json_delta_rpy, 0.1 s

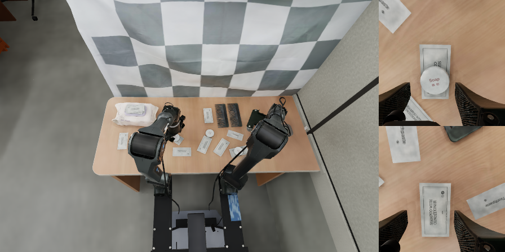R 238 -336 37, -1 1 -100, 90 -44 -1, 61. L 233 101 42, -1 -1 -100, 83 -56 0, 60. Camera -174 29 940, 46 0 -89, -1 -100 0

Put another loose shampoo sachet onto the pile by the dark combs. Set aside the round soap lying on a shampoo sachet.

{"right": {"position": {"x": 0.4, "y": -2.2, "z": -4.5}, "grip": 0.62}, "left": {"position": {"x": 0.4, "y": -0.3, "z": -2.9}, "grip": 0.61}}
